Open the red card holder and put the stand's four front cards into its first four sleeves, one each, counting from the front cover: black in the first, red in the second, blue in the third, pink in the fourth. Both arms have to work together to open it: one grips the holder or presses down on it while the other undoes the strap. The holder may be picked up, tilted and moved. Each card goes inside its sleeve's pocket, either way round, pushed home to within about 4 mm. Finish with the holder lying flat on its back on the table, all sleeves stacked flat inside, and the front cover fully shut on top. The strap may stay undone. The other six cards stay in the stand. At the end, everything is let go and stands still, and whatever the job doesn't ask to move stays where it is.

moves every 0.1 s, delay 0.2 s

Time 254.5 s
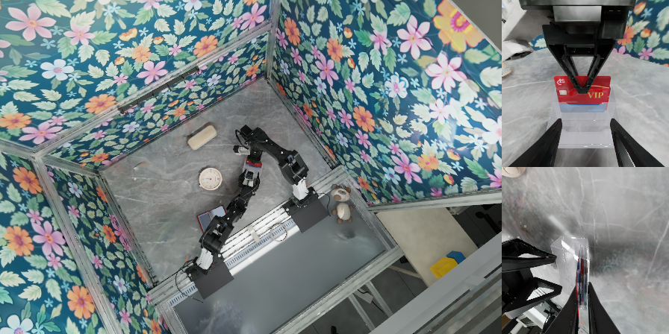C578 R507829326494595468525532591012 L504834316523534591597502475068

R498498497 L499505499
R498498497 L499505498
R499498497 L499505498
R499499497 L499505498
R499499498 L499505498
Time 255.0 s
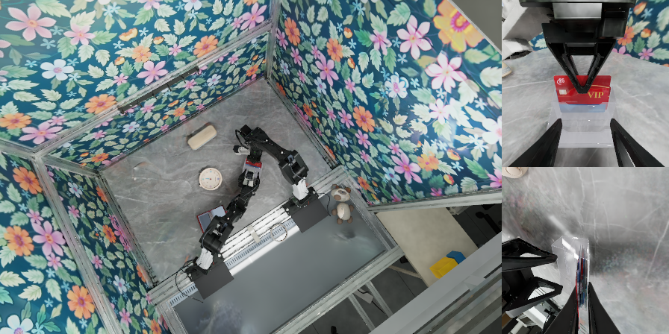C578 R507829326494595468524533591012 L503834316523534591597502475068

L499505498
L499505498
L499505498
L499503499
L499501499
L499498499
L500495499
L500492499
L500489499
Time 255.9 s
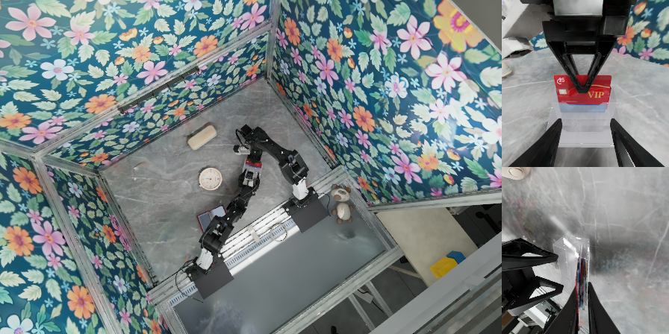C578 R507828326493594467525534591012 L503834316523534591597502475068

L500486500
R501501501 L500482500
R501502500 L499479503506500498515
R500502500503500498500 L498475506511500496515
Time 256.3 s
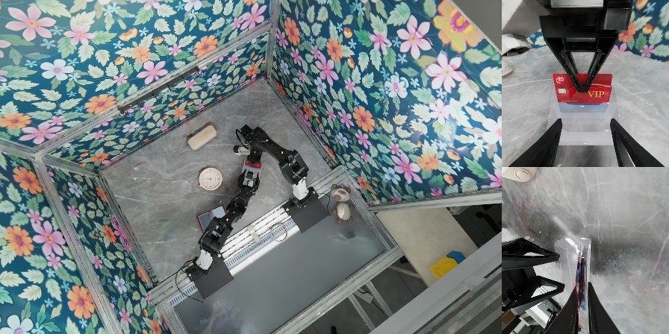C578 R506828325492593465524536590012 L503834316522537590597503475068

R499502499503500498500 L498471509516500494521
R499502498503500498500 L499467511519500494513
R500502500503500498500 L501467513518500494508
R499502499504500499500 L502468515517500494500
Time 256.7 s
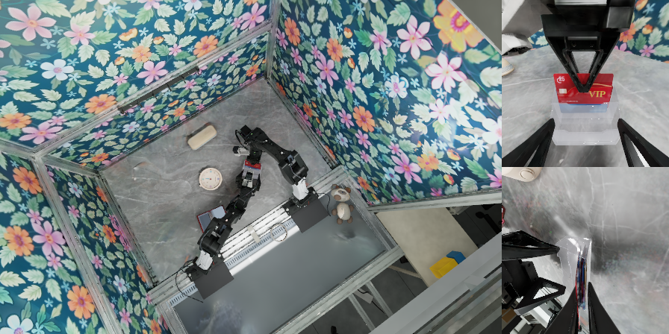C578 R506828324492593464524537590012 L502834315523536591597502475091

R499503497504500499500 L503468517515500495500
R499503497504500498500 L503468517515500495500
R500503497503500498500 L504468519514500495500
R501502498503500498500 L505468520514500495500
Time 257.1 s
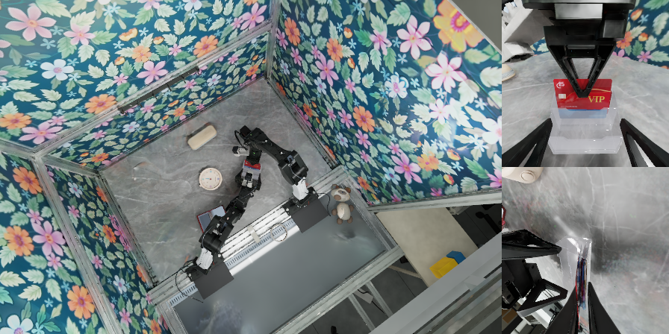C578 R505828323492593464524537590012 L502833316524530593597502474095

R501502498503500499500 L504468520514500495500
R503502499503500498500 L503467517514499495500
R504502500503500498500 L501466515513498495500
R504502500503499498500 L500466514512498495500
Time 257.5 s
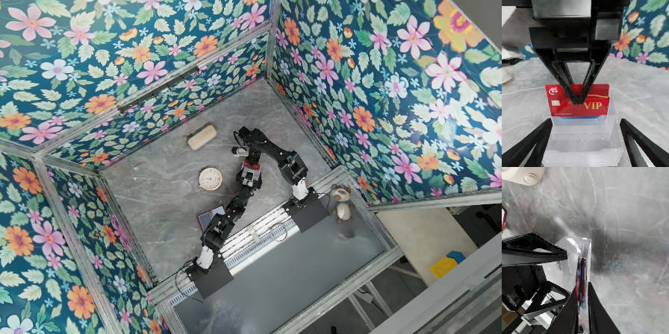C578 R504828323491593464524537590012 L503833318526527593596503473095

R504502500503499498500 L500467514511498495500
R504502501502499498500 L500466514512498495500
R503502500 L500467514511498495500
R503502499 L499467512511498495500
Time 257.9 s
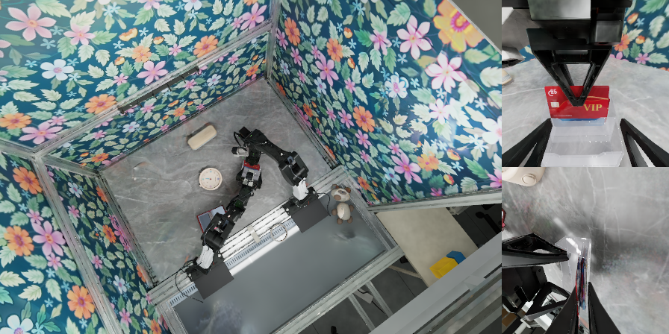C578 R504828323491594466525535590012 L504833318526526593596503473095

R503502498 L499468510511498495500
R502501497 L501471507510499495500
R501501496 L502475505508500496500
R501501496 L502478503507500496500
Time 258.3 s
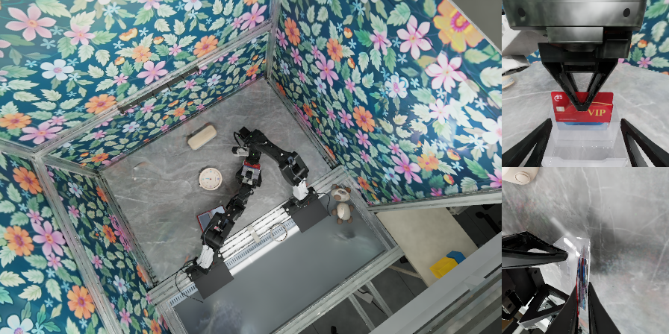C578 R505828324492595469525532591012 L503831320524524594597503474095

L501489499504500498500
R498500508502502502500 L502499495
R497500509503502502500 L503504494
R497500508503502502500 L501506495497501501500
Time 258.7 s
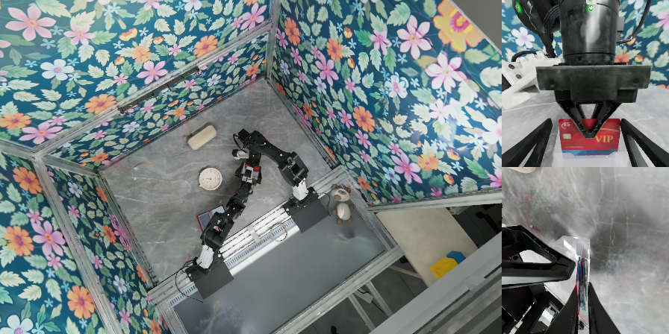C578 R506828320495593465523535591012 L503824323524514596597501475095

R497500508503501502500 L500506495497501501500
R497500507502501502500 L500505496
R498500505 L501503497
R498500503 L502501499
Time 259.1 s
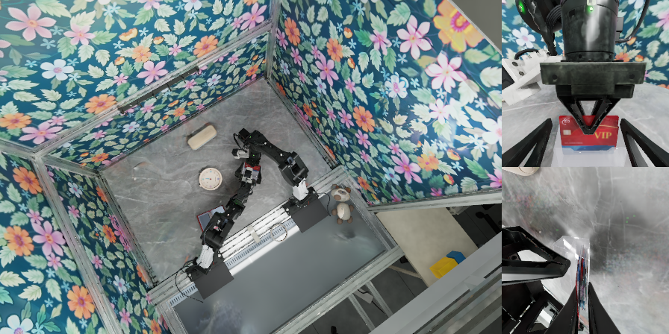C578 R505828321494594466524535591012 L503825322524515596597501475095

R498499502 L502500499
L502501499
L501501499
L502501499
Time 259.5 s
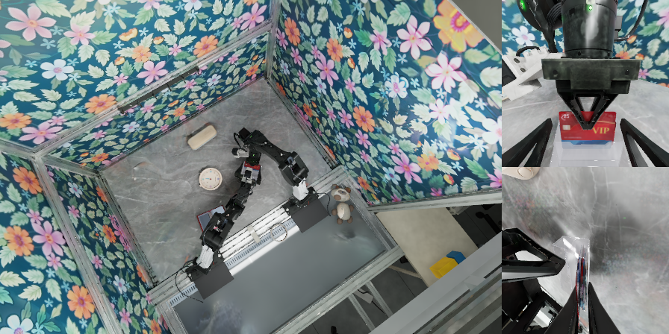C578 R505829322493594467524534591012 L502825322524516596597501475095

hold
hold
hold
hold
hold
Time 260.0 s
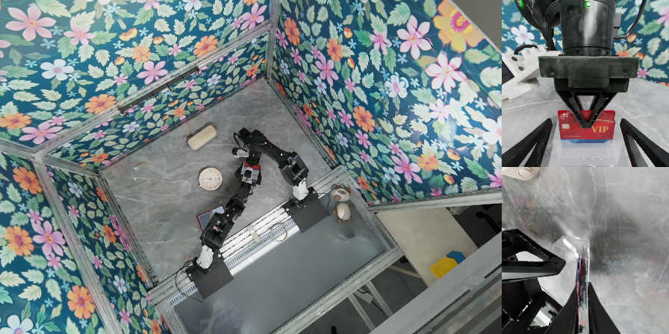C578 R505828322493594467524534591012 L503825322524516596597502475095

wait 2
L501501504
L502501507
L502501509
L503501511
L502502513
L502505513
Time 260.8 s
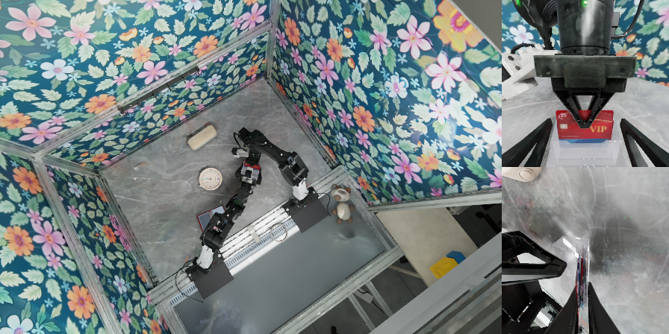C578 R505828322493594467524534591012 L503825322525516596597501475095

L502509513
L502512511
L500515508
L499517506497499502500
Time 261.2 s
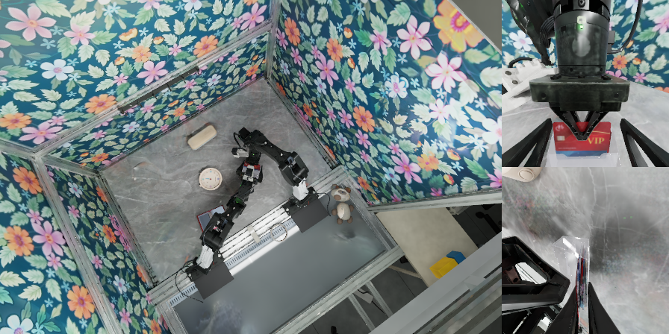C578 R505828322493594467524534591012 L505822324526513596597501474095

L499516506498499502500
L499516506
L499515506
L498513505
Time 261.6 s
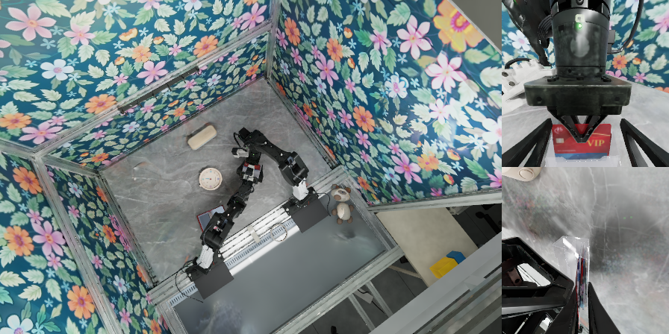C578 R505828322493594467524534591012 L505822325526514596597501474095

L497511503
R499501498 L497511501497499502500
R499500498 L497511501497499502500
R500500497 L497510500497499501500
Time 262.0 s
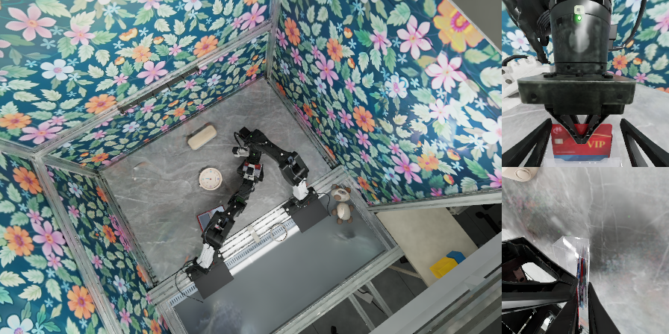C578 R505828323493594467525533591012 L506823326526513596597501474095

R500500497 L498510500497500501500
R500500497 L498510499497500501500
R500500497 L498509499497500501500
R500500497 L498509499497500501500
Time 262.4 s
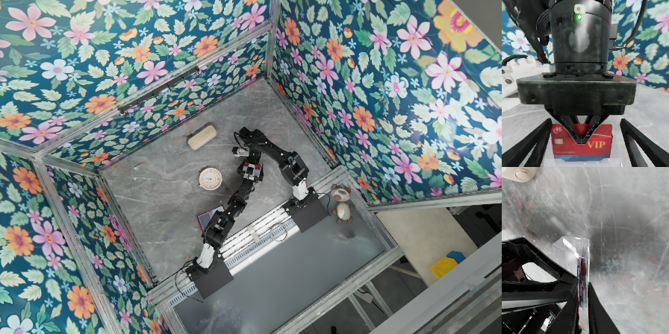C578 R505829323492594468525533591012 L505823326525513596597501474095

R500500496 L499507499
R500500497 L499505499
R500500497 L499504499
L502495498
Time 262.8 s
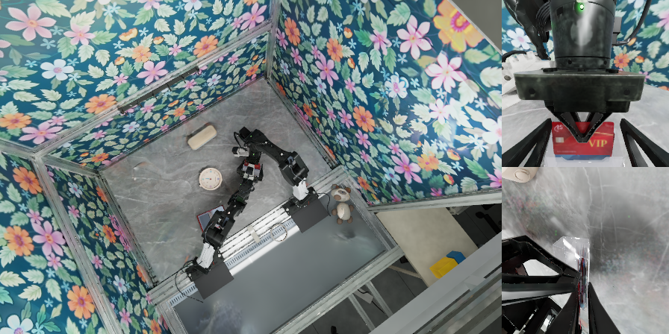C578 R505828323493594467524534591012 L505826327525516596597502475095

R502500503 L504488498503500498500
R502501502 L503489498503500498500
R502501502 L503489499503500498495
R502500502 L501489499503500499495
R501501502 L501489500503500499495
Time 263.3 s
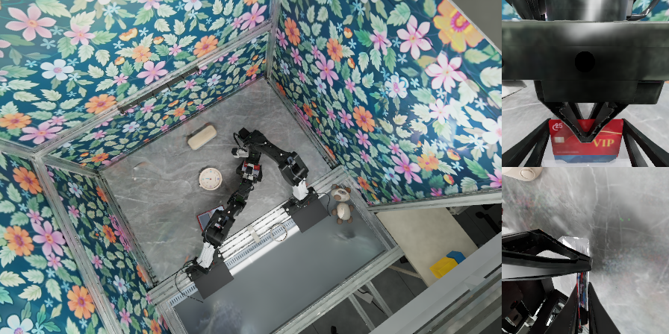C578 R505828322493594466523535591012 L504829327524519595597502475095

L501489500503500499492
L501490500503500499495
L501490500503500499492
L501490500503500499495
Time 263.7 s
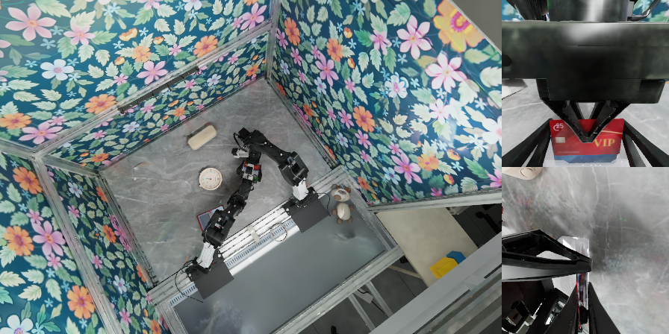C578 R505828322493594466523535591012 L504828327524518595597502475090

L501490500503500499495
L501491500502500499506
R500501502 L501491501
R500501502 L501491501
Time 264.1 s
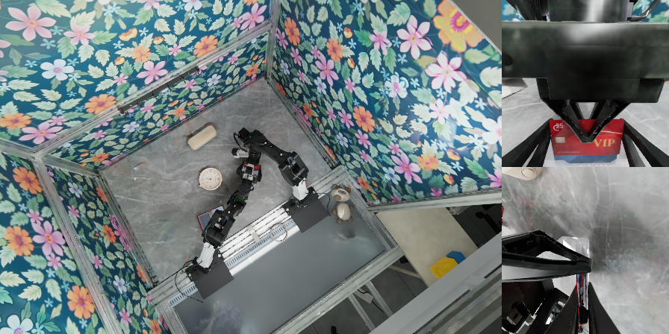C578 R505828322493594466523535591012 L504828326524518595597502475090

R500501502 L501491501
R500501502 L501491501
R500501502 L501491501
R500501502 L501492501
R500500503 L502492501
R500500503 L502492501
R500500503 L501492501
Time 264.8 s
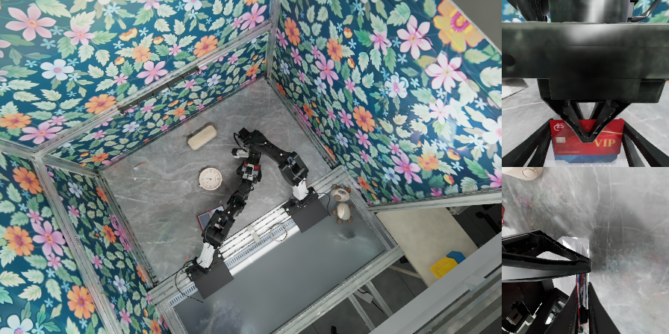C578 R505828321493593465523536591012 L504828326524519595597502475088

R500500503 L501492501
R500500503 L501492501
R500500503 L501492502503500499506
R500501503 L501492501
R500501503 L501493501
R500501502 L501493502
R500501503 L501493502
R500500502 L501493502
L501493502
L501493502
L501494502
L501494501
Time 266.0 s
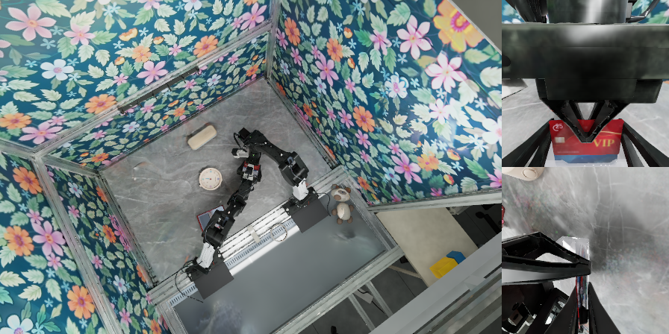C578 R505828321492594465523535591012 L504828326524519595597502475087

L501495501
L500495501
L500495501
L500495501
L501495501
L501495501
L500495501
L500495501
L501495501
L500496501
L500496501
R500501500500500499514 L500496501
R500501500500500499511 L501496501
R500501500500500500506 L500502500499500500506
R500500497 L498524497491500505500
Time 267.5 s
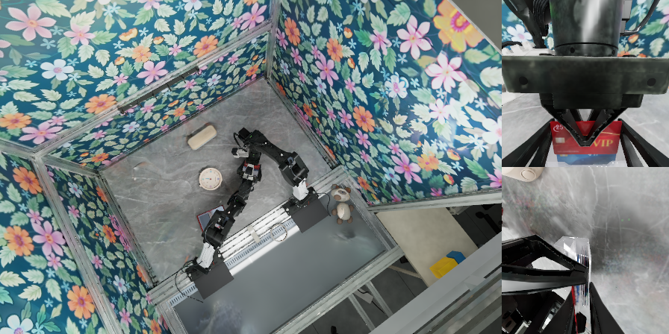C578 R505828322493594467524533591020 L504823327524512596597500475086

R500500497 L497529496490500506500
R501500498 L497529496490500506500
R501501498 L497528496490500505500
R501500498 L497528496490500505500
R501496499 L497527497490500505500
R501493500 L498526497491500505500
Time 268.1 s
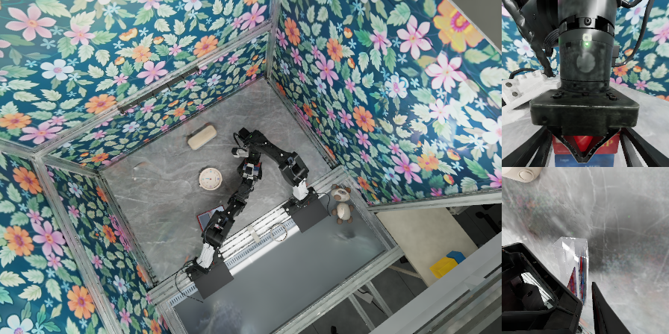C578 R505828323493594468524533591024 L505819328525507597597499475085

R502490501 L498525497491500505500
R502487501 L498525497492500505500
R501487502 L498524498492500505500
R501487501 L498523498492500505500
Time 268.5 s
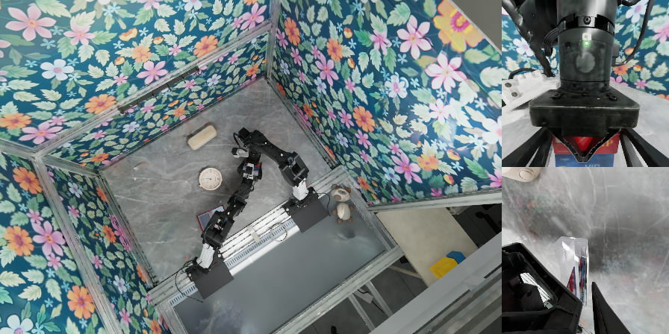C578 R505828322493594467524533591024 L505819327525508597597499475085

R500488499 L498522499492500504500
R500488497 L498518499494500503500
R499487496 L498513500495500503500
R499487496 L498510500496500502500
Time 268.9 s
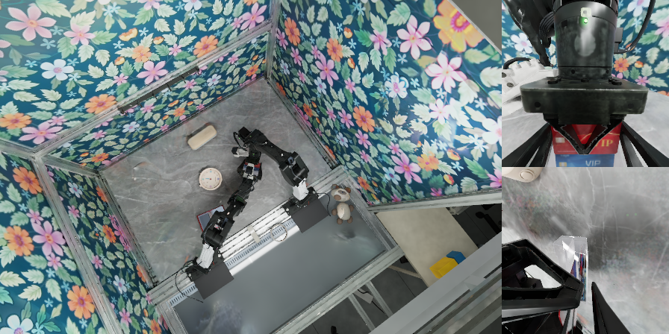C578 R505827323493594468524533591023 L505821327524512596597500475085

R499487496 L498510500496500502500
R499488495 L499508500497500502500
R499488495 L499506500
R499489495 L498506500
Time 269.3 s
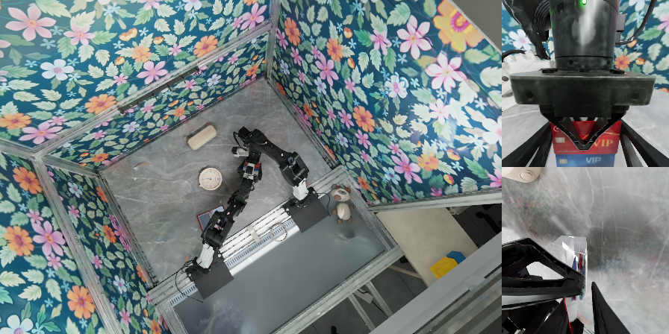C578 R505827323493595468524532591023 L505823327524514596597501475085

R500491495 L499505500
R499494495 L499504501
R498495497 L499503501
R498497498
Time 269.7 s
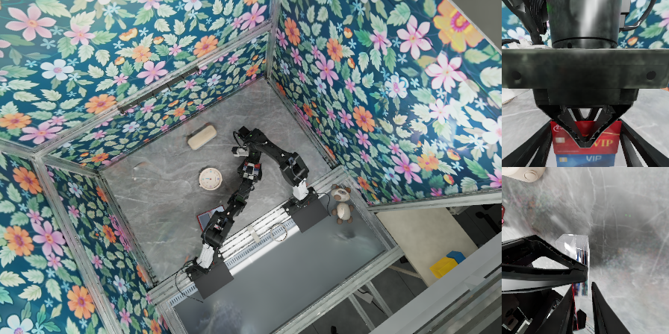C578 R505825323494594467524533591023 L505824327524515596597501475085

R498499499
hold
hold
hold
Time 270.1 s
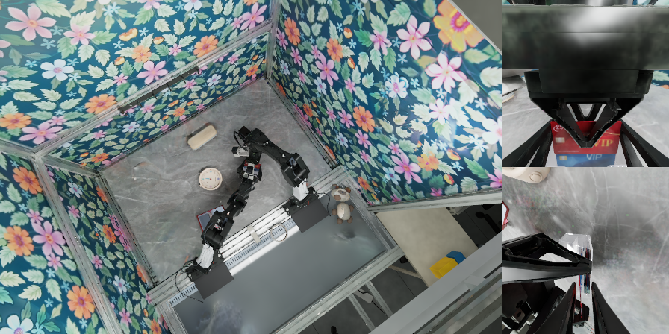C578 R505824322493594467524534591023 L504824327524517596597502475085

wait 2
R499500499
R499499498
R499499498
R499500498
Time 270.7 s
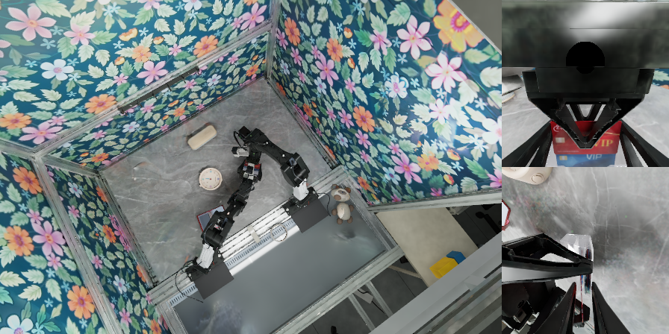C578 R505823322493594467524534591023 L504825327524517596597502475085

R499501498500500499495
R499502498500500499495
R500502499500500499492
R500502500500500499492
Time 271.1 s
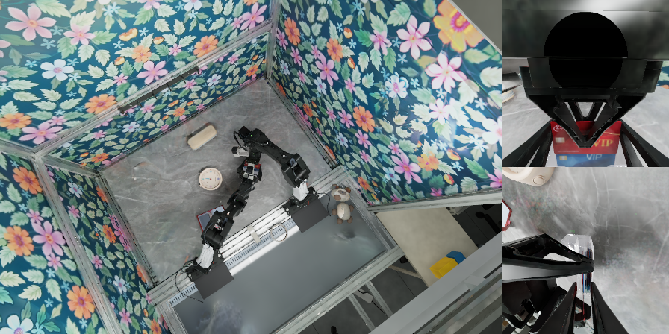C578 R505823322492594467524534591020 L504825327524517596597502475085

R501502500500500499493
R501502500500500500495
R501502500500500500495
R501502500500500500495
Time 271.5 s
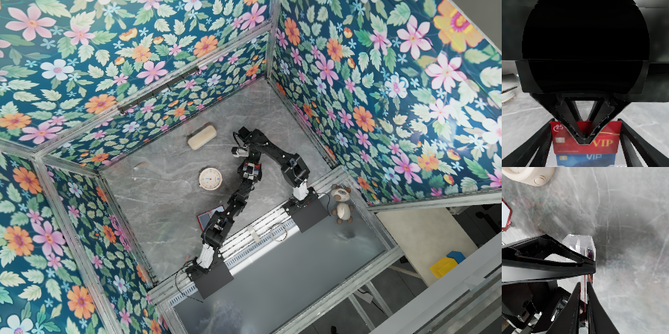C578 R505823322492594467525534591009 L504825327524517596597502475085

hold
hold
hold
hold
